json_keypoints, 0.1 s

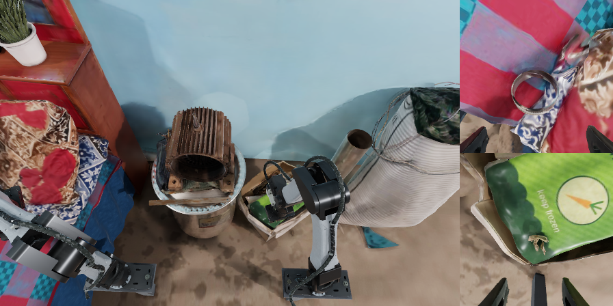R 262 -217 276, 7 3 -100, 31 -95 -1, 53. L 132 580 573, 14 24 -96, 87 44 24, 93. Camera -119 -26 1373, 52 0 -85, 3 -100 1
{"right": {"points": [253.0, -221.2, 395.9, 250.4, -182.5, 276.7, 272.9, -251.7, 275.9]}, "left": {"points": [114.7, 550.7, 688.5, 180.9, 604.6, 586.9, 82.9, 554.7, 559.8]}}

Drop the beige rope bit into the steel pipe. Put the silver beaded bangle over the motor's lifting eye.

{"right": {"points": [261.5, -220.3, 372.9, 260.2, -181.3, 253.8, 282.7, -250.0, 253.0]}, "left": {"points": [124.3, 562.6, 662.4, 183.6, 617.1, 557.0, 86.3, 563.5, 535.3]}}
